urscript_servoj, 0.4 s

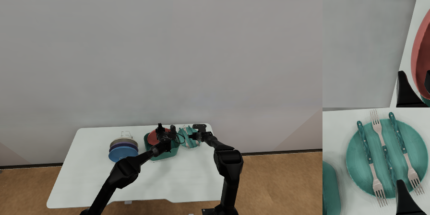R joints -1 116 -72 1 15 2, 490 -297 155, 55 -1 -83, -2 -100 0, 31. L joints -48 138 -114 69 54 -5, 505 -30 223, 84 13 -53, -52 -10 -85, 26. Camera -90 2 1056, 70 -5 -72, -5 -100 2
servoj([-0.0224, 2.0196, -1.2520, 0.0106, 0.2555, 0.0340]) # right
rq_move(175) # right
servoj([-0.8410, 2.4097, -1.9974, 1.2014, 0.9410, -0.0786]) # left
rq_move(188) # left

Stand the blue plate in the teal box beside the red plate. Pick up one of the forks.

rq_move(178) # right
servoj([-0.6737, 1.9809, -1.4738, 0.8767, 0.6147, 0.1613]) # left
rq_move(184) # left
